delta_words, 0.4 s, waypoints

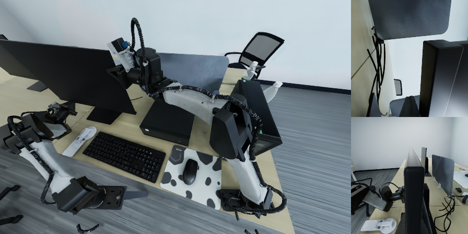R -262 192 380, -96 -11 24, 24 7 97, 9. L -694 435 484, 22 -17 96, -1 -99 -17, 0. Camera 543, -2 80 60, 100 3 0

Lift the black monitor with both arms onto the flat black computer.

R right 16 up 65 near 13 tipaway 2 tipleft 2 close 9 L right 15 up 74 near 8 tipaway 3 ccw 1 tipleft 4
